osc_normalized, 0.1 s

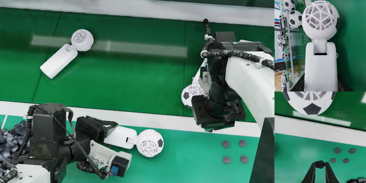R 290 -146 69, -3 -2 -100, 19 -98 1, 17. L 258 85 47, 58 -57 -58, -60 18 -78, 44. Camera -20 -5 709, 52 5 -85, 10 -100 0

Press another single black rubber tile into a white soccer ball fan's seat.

[-0.006, 0.138, 0.025, -0.026, 0.027, -0.041, 1.00, 0.000, 0.000, 0.000, 0.000, 0.000, 0.000, 1.00]
